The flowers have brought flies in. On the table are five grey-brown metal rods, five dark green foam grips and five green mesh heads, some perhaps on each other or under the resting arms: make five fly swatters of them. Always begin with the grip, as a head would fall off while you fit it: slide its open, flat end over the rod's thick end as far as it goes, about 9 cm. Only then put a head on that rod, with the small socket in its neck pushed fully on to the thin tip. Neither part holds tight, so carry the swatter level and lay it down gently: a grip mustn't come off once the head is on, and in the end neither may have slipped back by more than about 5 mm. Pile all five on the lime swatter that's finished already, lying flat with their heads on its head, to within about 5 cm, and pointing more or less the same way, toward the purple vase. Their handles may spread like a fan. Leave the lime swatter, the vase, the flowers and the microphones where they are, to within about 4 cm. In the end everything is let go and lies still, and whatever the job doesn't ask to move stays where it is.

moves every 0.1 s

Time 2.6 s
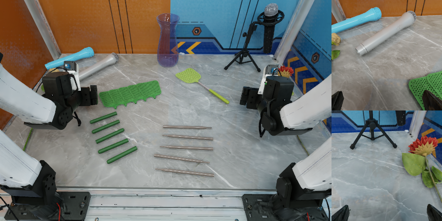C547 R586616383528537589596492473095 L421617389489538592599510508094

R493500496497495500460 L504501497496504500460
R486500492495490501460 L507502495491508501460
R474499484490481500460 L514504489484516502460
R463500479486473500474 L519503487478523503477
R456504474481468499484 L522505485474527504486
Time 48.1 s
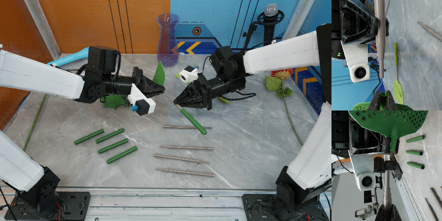C547 R507597350407524471522597511009 L498598365593531520472595484008

L501497501
hold
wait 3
L500501498
L501501495499501500500
L502502492498501499500
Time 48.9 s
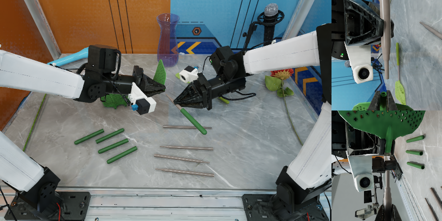C547 R507597350407524471522597511009 L498597365593530520473595484008

L502503490
L500505491
L498508493
L497510495497499501500
L497511496497499501500
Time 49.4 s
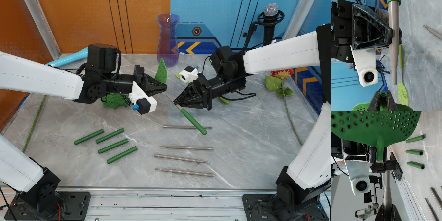C547 R507597350407524471522597511009 L499595363594528519474596485007

L497511496497499502500
L497511496497500502500
L498509496
L498507497
L499506498
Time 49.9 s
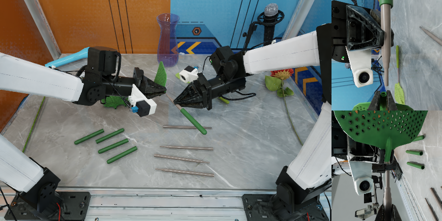C547 R507597350407524471522597511009 L499597363594529519474595483007

L499503499
hold
hold
hold
hold
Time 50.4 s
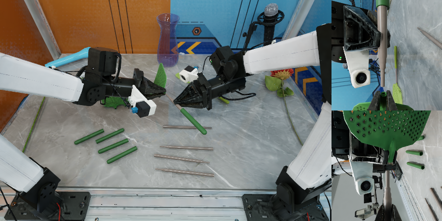C547 R507597350407524471522597511009 L499598362593530519473594482007

hold
hold
L501499499500499500500
L502498497
L503498496
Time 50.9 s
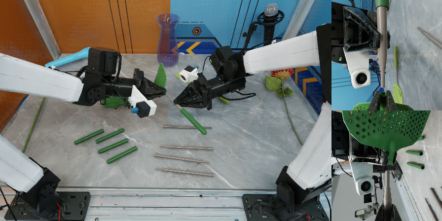C547 R507597350407524471522597511009 L499597362593531519473595483007

L503498495
L503500496
L502500497
L502500497
L502499497
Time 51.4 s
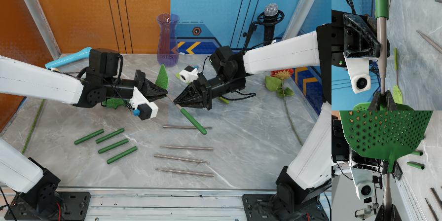C547 R507597350407524471522597511009 L500598360593531519472594483007

L502499498
L502499498
hold
L501499499
L501499499
L501499498
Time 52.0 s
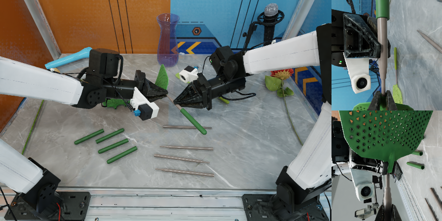C547 R507597350407524471522597511009 L500598360593531520472594482007

L501499499
L501499499
hold
hold
hold
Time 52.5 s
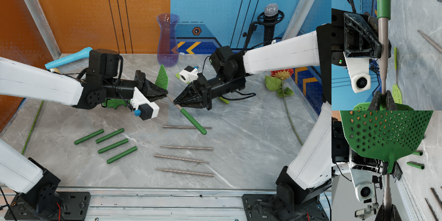C547 R507597350407524471522597511009 L500597360593531520473594482007

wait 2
L500499498
L499499497
L498498497
L497499496
L497499497
L496499498
L497499499
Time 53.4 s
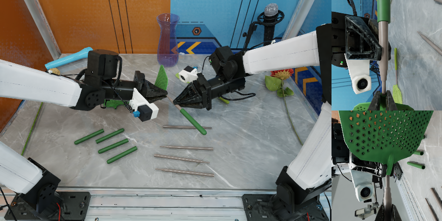C547 R506597349407524471521597511009 L500597359593531520473595482007

L497499499
L498499500502493501500
L498499500504485503500
L499500500506477504500
R502501502 L501500502506474504500
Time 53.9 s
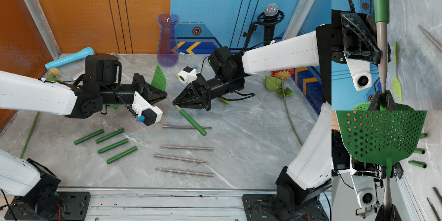C547 R506597349408523470521597510009 L499597357588532534472595483007

R502501503 L501500504504480503500
R501501503 L499500506502487502500
R501501503 L498500508501493501500
R500500502 L496500508501495500500
L497500507501496500500
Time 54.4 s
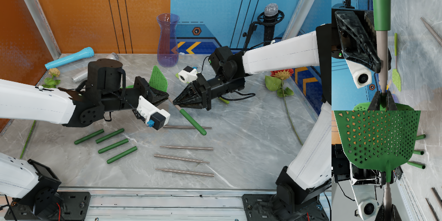C547 R506597349407524471521597511009 L500597357584533544472594482007

L497501507500496500500
L497501506500497500500
L498501505
L499501503
L499501502
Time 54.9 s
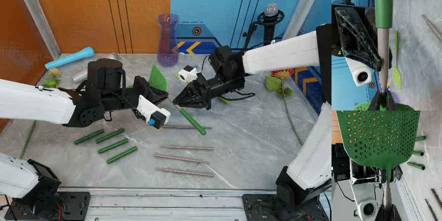C547 R506597349407524471521597512009 L500597358583533546473594482007

L499501502
hold
hold
L502502500501497501500
L504502498502494501500
L506502494501495501500
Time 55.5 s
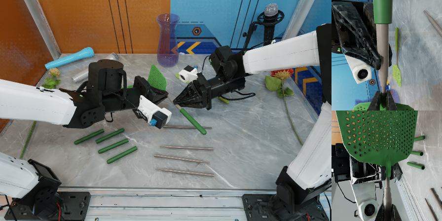C547 R506597350407524471521597511009 L500597358581533549473595482007

L507501492
L503500495
L503500495
L503500495
L503499495
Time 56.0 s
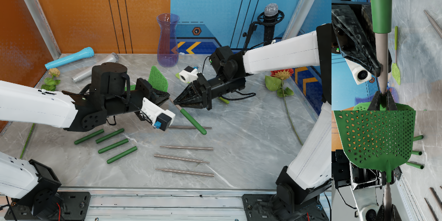C547 R507597350407525471523597510009 L501598357579533552472594482007

L503499495
L503499495
L503499495
L502499495
L502499495
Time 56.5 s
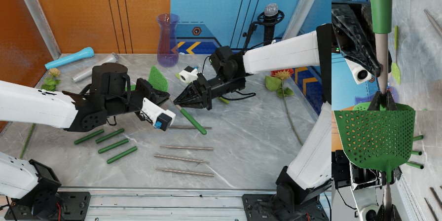C547 R507597350407525471523597510009 L501598357578533553472594482007

L502499495
L502500495
L502500495
L502501496
L502501496
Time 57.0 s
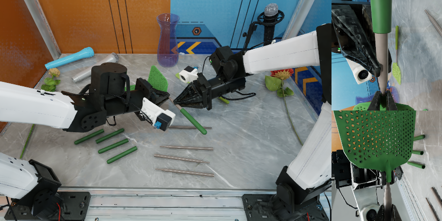C547 R506597349407524471522597510009 L501597357579533552473594482007

L502501496
L502501496
L502501497
L502501497
L502501497
L502501497
L502501497
L502501497
L502501498
L502500498
L502500498
L502501498
L502500498
L502500498
L502500498
L502500498
L502500498
L502500498500501500517
L502501498500501500517
L498500503501499500511
R501501499 L491499514502493500500
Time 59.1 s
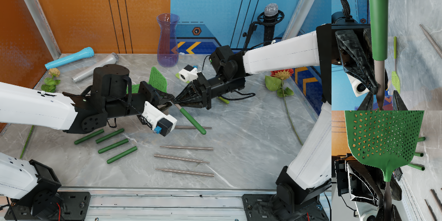C547 R506597350407523471521597513009 L504598353583533545472594482023

R501501499 L491499514502493500500
R501501498 L492499513502493500500
R501501498 L487497509502494500500
R501501498 L482495505502494500500
R501501498 L476492497502495501500
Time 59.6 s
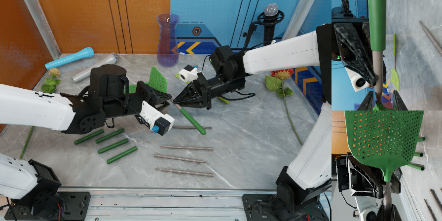C547 R506597350407524472521597513009 L501597353582533547473594482023

L473488491502496500500
L465492488499492504508
L459500487496488508508
R506503507504499496492 L456514492490480515505
R511506515509499492492 L454527499485472520500
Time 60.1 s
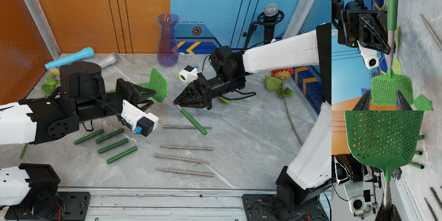C547 R507597351408526471523596514009 L489591348577534554473594479031

R521513529515498483492 L453537504479467523500
R532522536518499475492 L450534506478464522500
R539528538520499469492 L447525508479462520500
R543532536520499465492 L446522506479461518500
R544533536520499463492 L446523504478461517500
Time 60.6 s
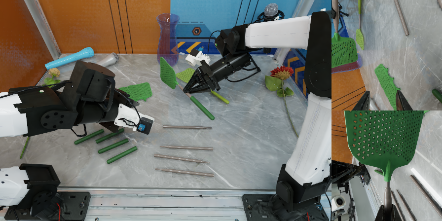C547 R515600366418554482545582536009 L477602348547563562466578447031

R545534540520500462492 L446523501477462516500
R546534544520502462492 L446522499477463513500
R548533546520504462492 L446519498477463511500
R549532549521505462492 L446517498477463509500
R549530552522506462492 L449516496476464507500
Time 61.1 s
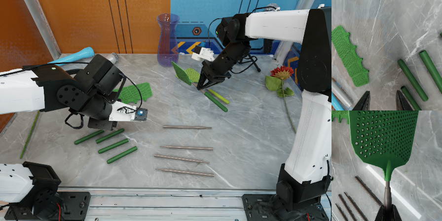C547 R529609380449586500573543552009 L461611348512585551486552416031

R544533555520506463492 L452516494476466505500
R539537556517505464492 L455516492475467502500
R526540546512504474492 L458515490475469499500
R514540534509503483492 L460514489475469497500
R506526520506502491492 L465512489477472495500
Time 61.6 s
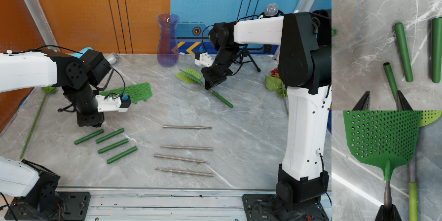C547 R541623397484597517585504553009 L443619349495598521530521407031

R502513513505501495492 L469512488478475494500
R502507507503501497492 L476508489482480494500
R502507504 L482505490485485495500
R501507503 L490500491490492497500
R501507502 L495497493493496499500
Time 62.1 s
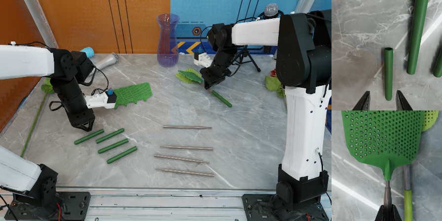C547 R541624399486597521585501553009 L436623347501600503552502415031

R501507501 L497496493495499501500
R501506500 L496496494496500502500
R501505499 L495496494496500503500
R501503499 L495496494496500503500
L495497495497500503500
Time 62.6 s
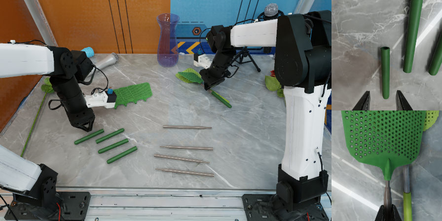C547 R541626400487597521585500553009 L436622347502600500553499415031

L495499496498500502500
L496500497
L496500499
L498500500
L499500501
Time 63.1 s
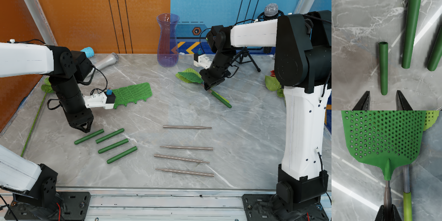C547 R541626400487597521585500553009 L435622346500600498553499415031

hold
hold
hold
R501504502
R501509505
R499512508
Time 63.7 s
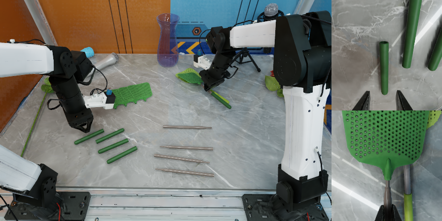C547 R541627400488597520585500553009 L435622346500600498553499415031

R497512511
R494506515
R492500519503500501492
R491494521504500501492
R490496519503500501492
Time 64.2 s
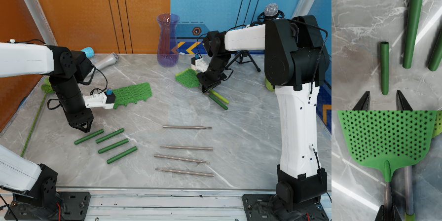C547 R540632403488597519585500553009 L435622346500600499553499415031

R493496513
R496495507
R499495503
R499495503
R499495503
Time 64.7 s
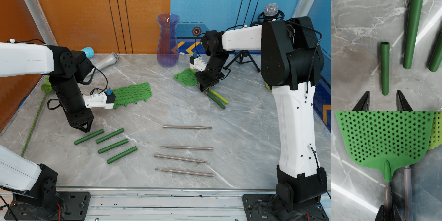C547 R539632406487597520585500553009 L435622346500600499553499415031

R499495503
R499495502
R499497502
hold
hold
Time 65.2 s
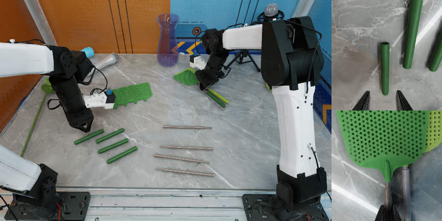C547 R538631406487597520585500553009 L435622346500600499553499415031

hold
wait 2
R500500500500500500514
R500500500500500500508
R500500500500500500506
hold
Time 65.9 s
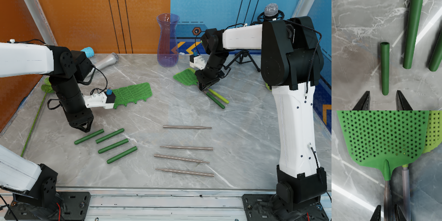C547 R538631406487597520585500553017 L435622346500600499553499415031

hold
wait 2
R500494500
R500488500
R500477500
R500470499
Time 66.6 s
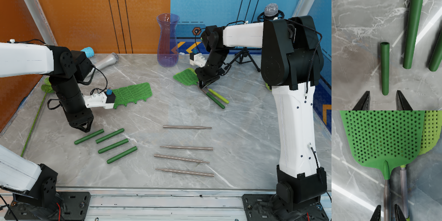C547 R538628407487597520585500553017 L435622346500600499553499415031

R499464492500498500513
R498461485500496500513
R490465458500486500508
R482464437502477501500
R477468420503469501500
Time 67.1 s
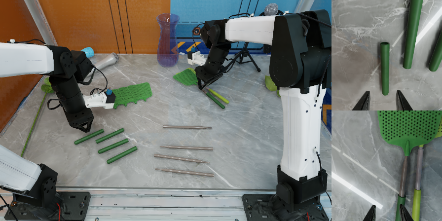C547 R535620394488598515578500563030 L435622346500600499553499415031

R472474418503465502500
R471484422503464503500
R472491422503464504500
R473497421503465504500
R473499421503465505500
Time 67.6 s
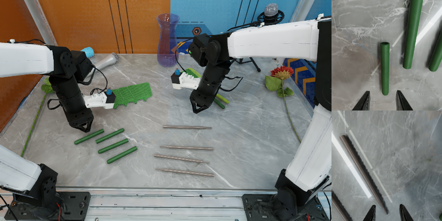C547 R524617360483598508543501590030 L435622346500600499553499415031

R474499427503467505500
R476500433502470505500
R481500448502476505500
R486500458501481505500
R492498476501488504500
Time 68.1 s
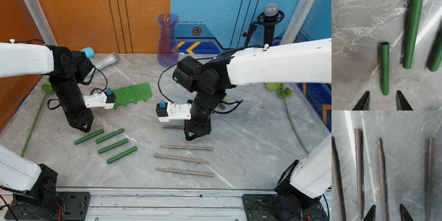C547 R516619337480598502512500599030 L435622346500600499553499415031

R496496488501494504500
R499496495501497504500
R500496496500498504500
R501496496500498504500
R501496496500498504500
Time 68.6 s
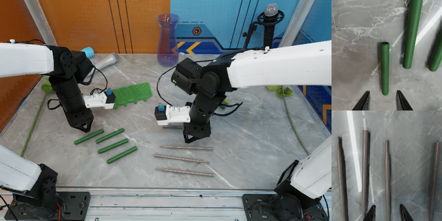C547 R515619335479598502507500600030 L435622346500600499553499415031

R500496496500498503500
R500497498
hold
hold
hold
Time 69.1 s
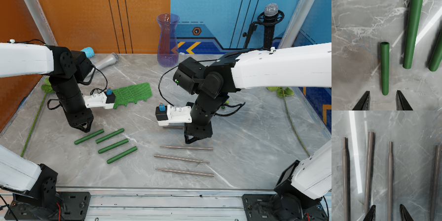C547 R515618334476597501505500600030 L435622346500600499553499415031

hold
hold
R490510502 L508507506
R480520503 L516515511
R473535504 L521527515
R470546504 L522536518
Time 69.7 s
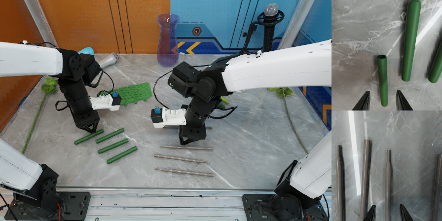C547 R511624335476597501505501600030 L439626348500600498550498414031

R478540504 L515532515500497500500
R486530504501503500500 L509525512502496500500
R492516504502503500500 L504514509502496500500
R494509503502503500500 L502508506502497500500
R496508501 L501505505
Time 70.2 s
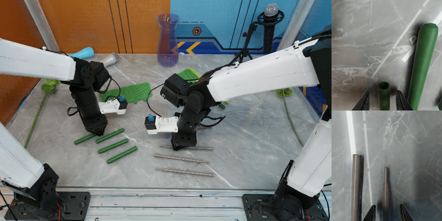C547 R507631336474597501506500600030 L442633350500600499552499414031

R498508500 L501505502
R500508499500501497500 L500505501
R501508499500501497500 L500505501
R501507499500501497500 L500505500
R501505500 L499503500
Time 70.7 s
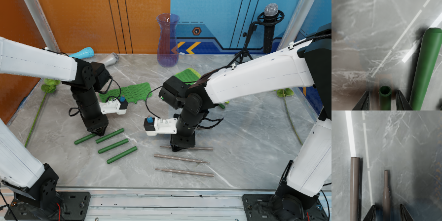C547 R506632336475597502507500600030 L442634351500600499553499415031

R501503500
hold
hold
hold
hold
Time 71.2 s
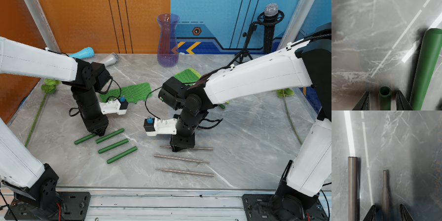C547 R506633336476597502508499600030 L442634351500600499553499415031

R500500500500500500470 L499500500500500501495
R500500500500500500470 L499500500500500501495
R500500500500500500488 L500500500500500500492
R500500500500499500492 L500500499499500500492
R500500500500499500492 L500500499499500500492
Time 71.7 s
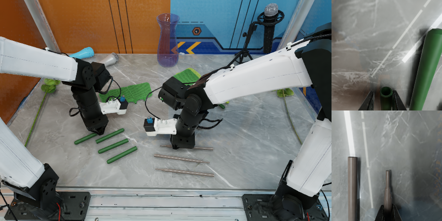C547 R506633336476597502508499600009 L442634351499600499553500415020

R500500500500499500492 L500500499499500500492
L500500499499500500492
L500500499499500500493
L500500499499500500494
L500500499499500500495
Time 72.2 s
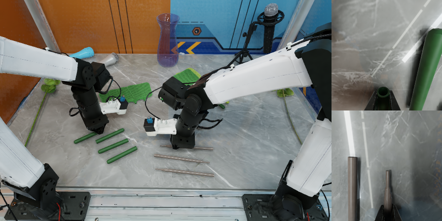C547 R506633336476597502508499600009 L442634351499600499553500415012

L500500499500500500495
L500500499500500500506
hold
hold
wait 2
R500487500 L501487499
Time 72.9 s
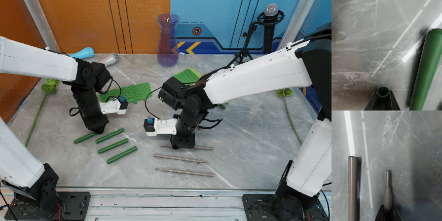C547 R506633336476597502507499600009 L442634351499600499553500415012

R500473500499501500492 L501474499499499500500
R495456511493509500492 L513456497495492495500
R489443522487517502492 L526442499492484491500
R486447531481526504492 L538445495489476485500
R492466529475531503492 L543456486485472482500
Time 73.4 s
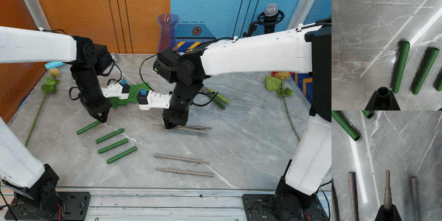C547 R501618345472596500517504598009 L448621352505600493562492422012

R497481522470532503492 L545469478481469480500
R495483519468533505492 L547472479481468478500
R490477522470533510492 L550471485483467476500
R486473525473534514492 L552468489486466474500
R484472525475534516492 L554465492490466472500
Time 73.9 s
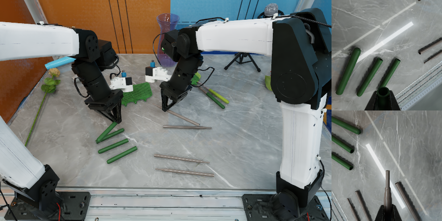C547 R499613359462591484552536578009 L463613345532592478581462455012

R482471527476534518492 L555462494494466470500
R480471530478534521492 L555462495497466469500
R479470534480534523492 L555462499498466469500
R477469538484534526492 L555463503501467469500
R477469540486534527492 L554461508503468468500
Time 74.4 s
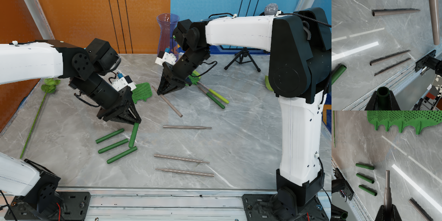C547 R494607372435574486567565536009 L482605337565576493576435496012

R478470538489532527492 L548466518505473472500
R479461539494531527492 L543468528506478476500
R481454536500526525492 L529473536507484483500
R483449533503521523492 L516478538507489488500
R488452525505514518492 L507483534507494492500
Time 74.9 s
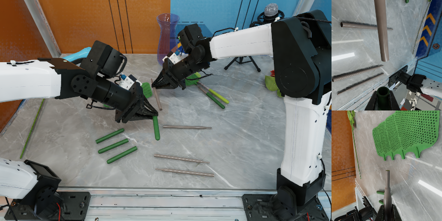C547 R489606382420559503559580505009 L492602341577564507563423512012

R493459517506508514492 L503483533508496493500
R497466510505504510492 L505478525509499493500
R499469507505502508492 L508474518510501493500
R499471506505501507492 L509475513510502493500
R500472505506501506492 L508477512510502493500
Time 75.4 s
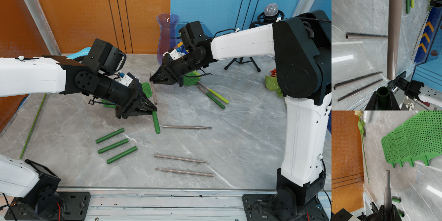C547 R488603384416554508554584503009 L492602346577564509562423515012

R500475504505501505492 L507479511510502494500
R500482502504500503492 L507479511510502494500
R500493501 L506481510509502495500
R500502500 L504485507507501496500
R500504501 L502491504504501497500
